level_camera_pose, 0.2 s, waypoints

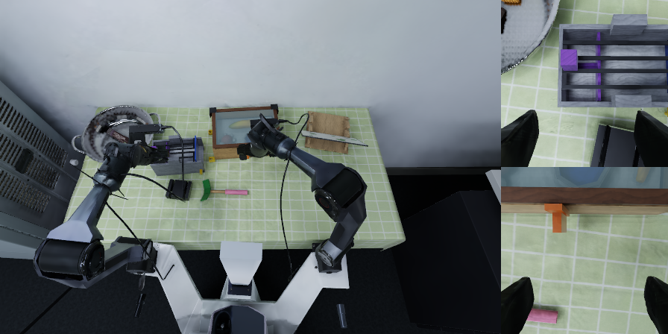R 42 798 465, 0 97 25, 99 -2 11, 80. L -310 756 433, -4 87 49, 100 -1 9, 69. Camera 938, 2 89 46, 100 -2 0
R511699366500597525599498511080 L422689358496587549600499509069

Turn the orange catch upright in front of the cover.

R509698366498596526599499512080 L422689358496587548600500508070
